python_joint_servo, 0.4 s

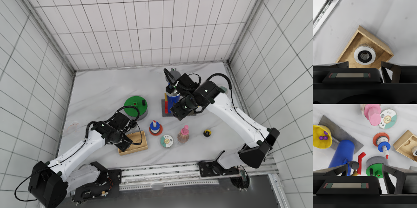R joints 40 84 92 -78 0 0, 238 -106 246, 26 23 -94, -65 76 1, 70. L joints -36 65 43 -57 2 8, 159 180 83, 12 -13 -98, 70 71 -1, 66. Camera -121 13 933, 50 -2 -86, -7 -100 -2
right.servo_j([0.699, 1.463, 1.605, -1.359, 0.000, -0.008])
right.gripper.move(0.070)
left.servo_j([-0.635, 1.142, 0.749, -1.003, 0.029, 0.140])
left.gripper.move(0.066)

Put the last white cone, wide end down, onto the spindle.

left.servo_j([-0.634, 1.170, 0.673, -0.881, 0.033, 0.141])
